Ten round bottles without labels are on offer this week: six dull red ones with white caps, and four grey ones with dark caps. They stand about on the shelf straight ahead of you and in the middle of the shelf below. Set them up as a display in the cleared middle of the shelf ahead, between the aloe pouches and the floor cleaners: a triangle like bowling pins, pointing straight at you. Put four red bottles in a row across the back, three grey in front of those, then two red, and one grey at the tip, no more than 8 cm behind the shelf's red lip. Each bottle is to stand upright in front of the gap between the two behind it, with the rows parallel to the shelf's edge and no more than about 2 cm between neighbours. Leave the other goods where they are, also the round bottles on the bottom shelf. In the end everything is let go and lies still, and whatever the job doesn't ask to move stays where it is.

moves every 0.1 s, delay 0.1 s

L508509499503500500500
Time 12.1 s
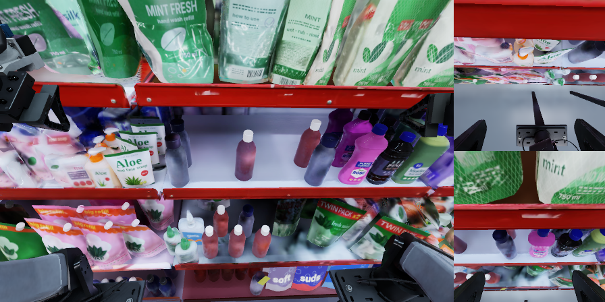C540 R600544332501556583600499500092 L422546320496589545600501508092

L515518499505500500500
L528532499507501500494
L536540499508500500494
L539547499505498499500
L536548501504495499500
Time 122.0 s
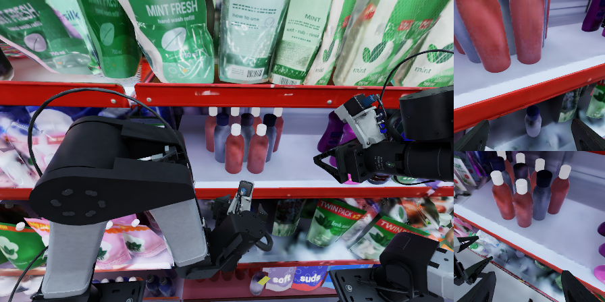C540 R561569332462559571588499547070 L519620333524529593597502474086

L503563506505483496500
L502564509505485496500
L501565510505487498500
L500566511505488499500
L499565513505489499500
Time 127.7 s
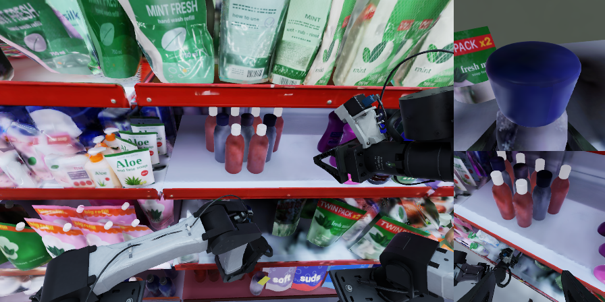C540 R561569332462559571588499547070 L522678356504525597600506495060

L518426455507499491490
L520415451508498489490
L515411452509496489490
L508405461509495488490
L503401469509494488490
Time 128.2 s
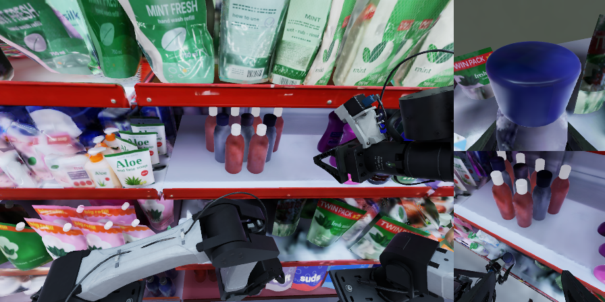C540 R561569332462559571588499547070 L528657334512526596598509485060

L500397479508494488490
L499395485508495488490
L497394490507495488490
L494396494507496490490
L491396499506496490490
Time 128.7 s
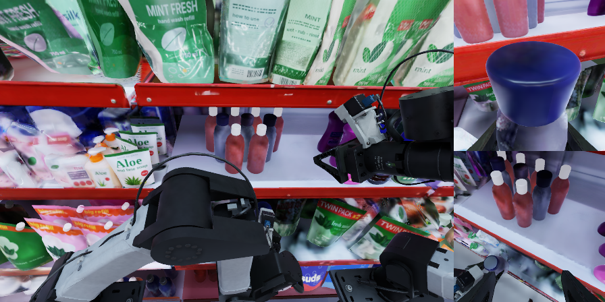C540 R561569332462559571588499547070 L529627327515523596598506483060

L488397502506496492490
L484398508505496493490
L482398514505496493490
L480412537503496494490
L476427559501495496490
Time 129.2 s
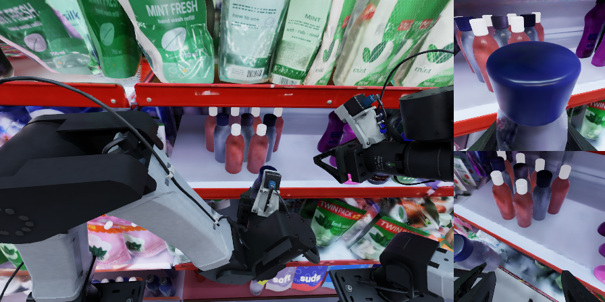C540 R561569332462559571588499547070 L525589330517520597598500482060

L481461570500495498490
L493481568499497497490
L508493554501501495490
L516501545502503496490
L515508527502503497490
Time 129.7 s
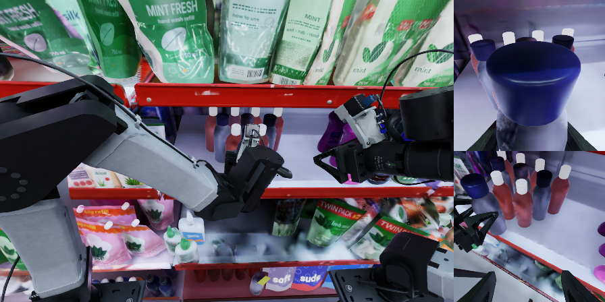C540 R561569332462559571588499547070 L518588355510524597599502489060

L512508516503502496490
L509500508504500495490
L506496505504499495490
L503495504504498495490
L502501502503499496490
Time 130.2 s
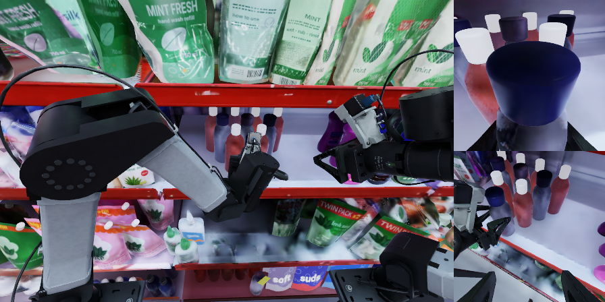C540 R561569332462559571588499547070 L521595358513524596599501486060

L501500502503499497490
hold
hold
hold
hold
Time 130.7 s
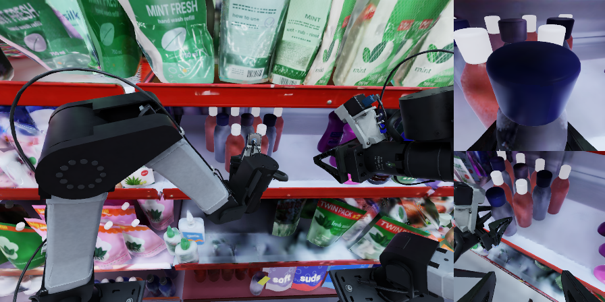C540 R561569332462559571588499547070 L522595359514522597599499486060

hold
hold
hold
L498499499500499500514
L498499499500499500511
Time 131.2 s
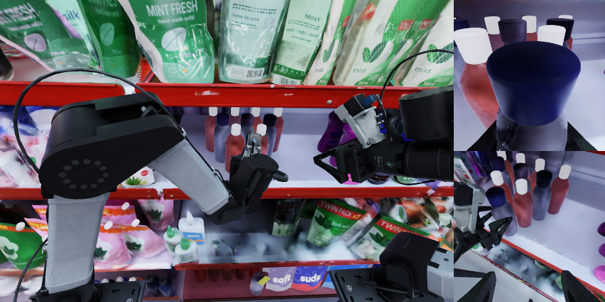C540 R561569332462559571588499547070 L522595359514521597599499486061

L498499495500499500506
L497499491
L496499482
L496498473
L493493459
